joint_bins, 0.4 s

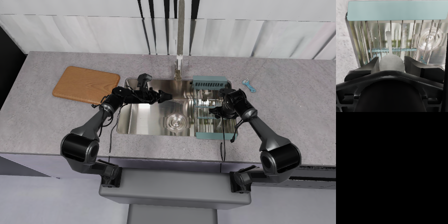R joints 22 82 -61 -6 65 24, 265 -216 321, 20 5 -98, 0 100 5, 42. L joints -15 82 -55 -72 49 40, 304 56 414, 32 -82 -48, 38 57 -73, 53. Camera -193 18 1177, 48 3 -87, 4 -100 -1

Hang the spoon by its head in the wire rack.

128 128 128 128 128 127 0 128 127 128 128 128 127 161
